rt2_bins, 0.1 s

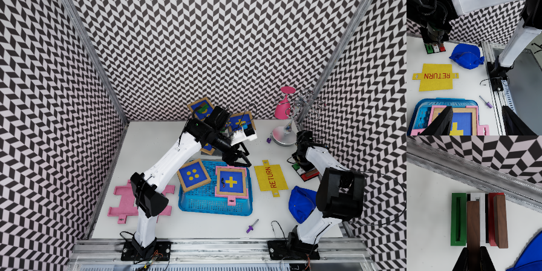R 358 -450 84, 19 -47 -86, -93 -38 0, 13. L 252 -97 322, -26 -82 -51, -95 10 31, 60. Camera -107 58 905, 63 1 -78, -1 -100 -1

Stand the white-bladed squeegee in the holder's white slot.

0 128 128 128 128 128 128 255 128 128 128 128 128 128 92
